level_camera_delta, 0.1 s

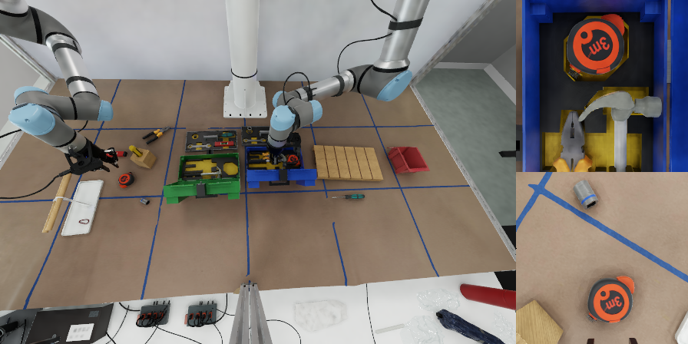R -601 700 331, 0 100 0, -83 0 -56, 34. L 105 734 407, 0 100 0, 5 0 -100, 10. Camera 807, 5 91 42, 100 -5 0

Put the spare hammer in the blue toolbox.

R500500500500500500499 L500510501500500500490
